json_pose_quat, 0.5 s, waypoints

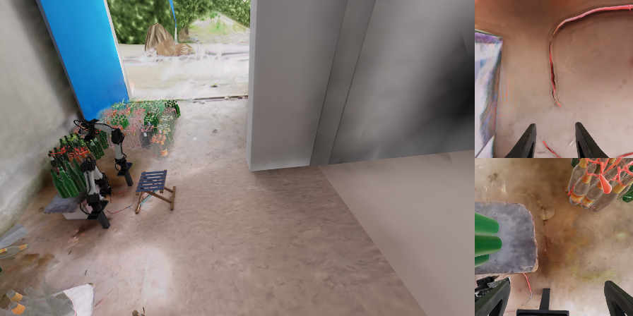R 276 -324 527, 48 0 -88, 1 -100 1, 94. L 99 -20 80, 6 -11 -99, -94 -33 -2, 41. Camera -1187 1599 1693, 0 -82 -58, -100 0 0
{"right": {"position": [0.276, -0.324, 0.527], "rotation": [0.001, 0.969, 0.007, 0.247], "gripper": 0.094}, "left": {"position": [0.099, -0.020, 0.080], "rotation": [0.028, 0.814, -0.577, 0.056], "gripper": 0.041}}

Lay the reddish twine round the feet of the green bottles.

{"left": {"position": [0.104, -0.028, 0.076], "rotation": [0.038, 0.818, -0.570, 0.061], "gripper": 0.039}}
